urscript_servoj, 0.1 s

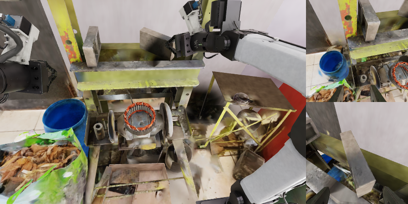R joints 6 94 79 -13 -23 -9, 482 -138 1074, 77 47 -43, 50 -86 -4, 75. L joints 6 59 63 -41 15 11, 317 240 1087, 80 -18 -57, -22 -98 1, 38. Camera -45 36 1374, 65 -14 -75, -13 -99 7
servoj([0.0994, 1.6333, 1.3741, -0.2295, -0.4033, -0.1611]) # right
rq_move(47) # right
servoj([0.1096, 1.0348, 1.1040, -0.7097, 0.2703, 0.1852]) # left
rq_move(149) # left

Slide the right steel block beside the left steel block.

servoj([0.0959, 1.6102, 1.3937, -0.2264, -0.4097, -0.1770]) # right
rq_move(45) # right
rq_move(150) # left
